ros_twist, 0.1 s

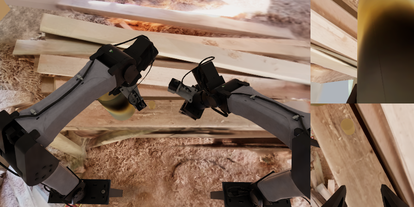R 298 -71 70, 22 44 -87, 89 -45 0, 56. L 344 154 185, 46 33 -82, -62 78 -3, 11. Camera -8 -5 763, 41 6 -91, 2 -100 -5

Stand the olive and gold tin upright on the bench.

right_twist: {linear: {x: -0.012, y: 0.148, z: -0.015}, angular: {x: 0.27, y: -0.13, z: -0.29}}
right_gripper: {position: 0.056}
left_twist: {linear: {x: -0.001, y: 0.011, z: -0.049}, angular: {x: 0.13, y: -0.01, z: -0.02}}
left_gripper: {position: 0.000}
